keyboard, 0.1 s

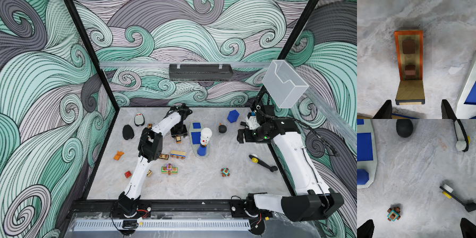R 361 626 412, 1 92 39, 100 -1 0, 98. L 10 815 548, 1 100 0, 98 -1 20, 57. Camera 869, 0 75 66, 100 0 0

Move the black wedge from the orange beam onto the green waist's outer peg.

L> f3 x1
